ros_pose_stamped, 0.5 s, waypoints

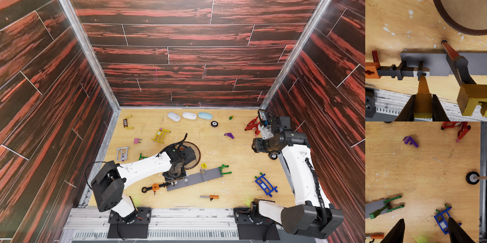R 266 -330 231, 39 0 -92, -1 -100 0, 60. L 151 90 108, -1 1 -100, 25 -97 -1, 19. Camera -114 51 911, 62 0 -78, 0 -100 0
right_pose: {position: {x: 0.2658, y: -0.3300, z: 0.2310}, orientation: {x: -0.980, y: 0.003, z: -0.198, w: 0.000}}
right_gripper: {position: 0.0596}
left_pose: {position: {x: 0.1508, y: 0.0896, z: 0.1080}, orientation: {x: -0.992, y: -0.128, z: 0.003, w: 0.005}}
left_gripper: {position: 0.0195}

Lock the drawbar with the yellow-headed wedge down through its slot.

right_gripper: {position: 0.0601}
left_pose: {position: {x: 0.1534, y: 0.0868, z: 0.1081}, orientation: {x: -0.991, y: -0.132, z: 0.002, w: -0.002}}
left_gripper: {position: 0.0062}
